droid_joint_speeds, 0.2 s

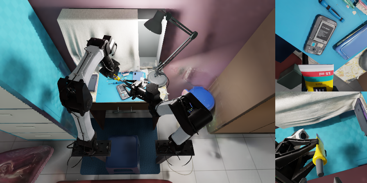R joints 33 90 26 63 -22 108, 312 47 187, 58 81 -2, -28 17 -95, 32. L joints -14 109 108 -83 10 -63, 358 108 192, 6 -19 -98, 73 -66 17, 27. Camera -151 -13 856, 52 -1 -85, -1 -100 1

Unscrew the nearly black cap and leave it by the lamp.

[0.05, 0.13, 0.11, 0.02, 0.05, 0.00, 0.66, 0.00, 0.00, 0.00, 0.00, 0.00, 0.00, 1.00]
